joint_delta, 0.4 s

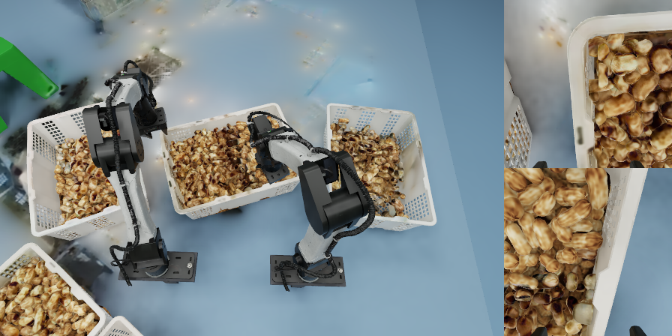R joints 24 94 57 -44 10 85, 293 -111 247, 21 -11 -97, -86 -49 -13, 49. L joints 11 127 101 -61 6 -5, 431 281 239, 7 -9 -99, 27 -96 10, 49. Camera -162 -36 1075, 49 -1 -87, 3 -100 2

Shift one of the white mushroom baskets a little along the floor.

R510579474567501614498 L500592553509510472499
